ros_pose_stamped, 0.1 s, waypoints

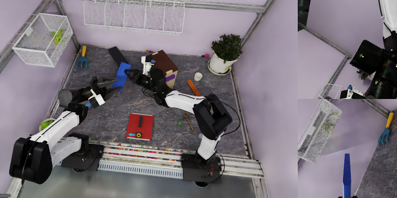R 352 112 253, 47 88 -4, 43 -27 -86, 6. L 210 126 341, 27 -93 27, -40 -36 -84, 32. Camera -160 -30 888, 50 3 -87, 10 -100 2
right_pose: {position: {x: 0.3515, y: 0.1122, z: 0.2531}, orientation: {x: -0.720, y: -0.017, z: -0.338, w: 0.606}}
right_gripper: {position: 0.0057}
left_pose: {position: {x: 0.2101, y: 0.1257, z: 0.3411}, orientation: {x: 0.231, y: -0.560, z: 0.791, w: 0.089}}
left_gripper: {position: 0.0323}

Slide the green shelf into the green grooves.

right_pose: {position: {x: 0.3138, y: 0.0855, z: 0.2610}, orientation: {x: -0.749, y: -0.036, z: -0.245, w: 0.614}}
right_gripper: {position: 0.0000}
left_pose: {position: {x: 0.1977, y: 0.1125, z: 0.3492}, orientation: {x: 0.177, y: -0.604, z: 0.773, w: 0.080}}
left_gripper: {position: 0.0321}
